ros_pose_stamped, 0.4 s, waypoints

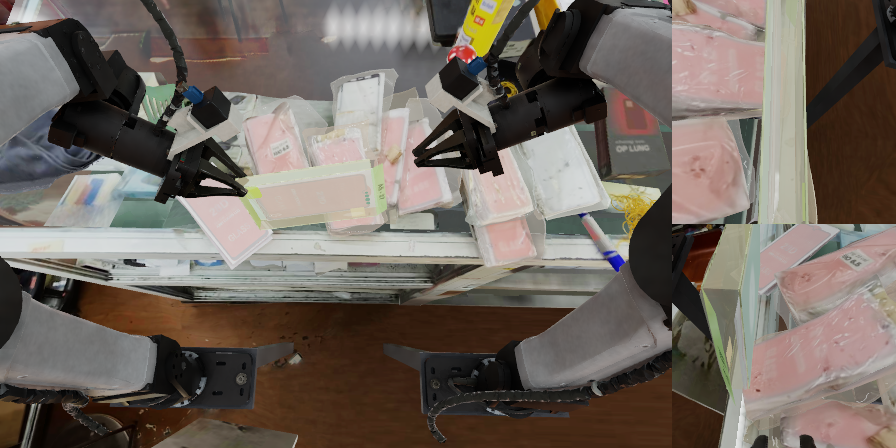R 302 -112 140, -15 85 -51, 97 3 -22, 15. L 257 139 136, -14 -79 -59, -95 -6 29, 18. Camera 68 0 558, 30 1 -95, 2 -100 -1
right_pose: {position: {x: 0.3018, y: -0.1116, z: 0.1402}, orientation: {x: -0.642, y: -0.585, z: -0.267, w: 0.418}}
right_gripper: {position: 0.0151}
left_pose: {position: {x: 0.2568, y: 0.1390, z: 0.1364}, orientation: {x: 0.692, y: -0.563, z: 0.222, w: 0.394}}
left_gripper: {position: 0.0184}

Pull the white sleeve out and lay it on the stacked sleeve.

right_pose: {position: {x: 0.2914, y: -0.1056, z: 0.1461}, orientation: {x: -0.646, y: -0.559, z: -0.252, w: 0.455}}
right_gripper: {position: 0.0139}
left_pose: {position: {x: 0.2559, y: 0.1347, z: 0.1427}, orientation: {x: 0.688, y: -0.558, z: 0.225, w: 0.405}}
left_gripper: {position: 0.0000}
